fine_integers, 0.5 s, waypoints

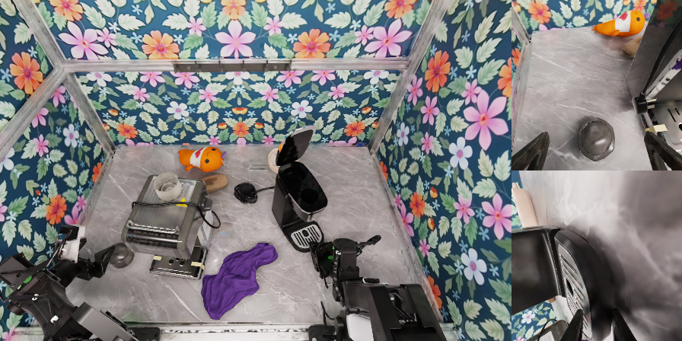R 262 -250 26, 73 30 -61, -57 -23 -79, 24. L 221 393 153, 85 -24 -47, -26 -97 1, 90. Camera -114 -62 904, 63 0 -78, -1 -100 -1
26176,-25001,2588,-19128,12857,-6260,2387,22083,39272,15334,25538,-3298,15329,8976

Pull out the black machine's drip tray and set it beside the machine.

25500,-25300,3481,-19192,12928,-6187,0,22087,39246,15356,25520,-3305,15342,9051
